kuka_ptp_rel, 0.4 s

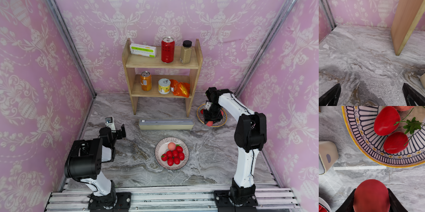R joints 9 119 102 -73 0 9, 395 -248 100, 0 0 -100, -2 -100 0, 44. L joints 6 94 20 53 4 -2, 385 333 81, 93 3 -36, 5 -100 5, 94. Camera -135 73 885, 65 -1 -76, -2 -100 0

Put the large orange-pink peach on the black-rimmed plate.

R: PTP_REL {A1 6.19, A2 -3.74, A3 -6.00, A4 2.41, A5 0.13, A6 -0.03}
R: GRIP(38.9)
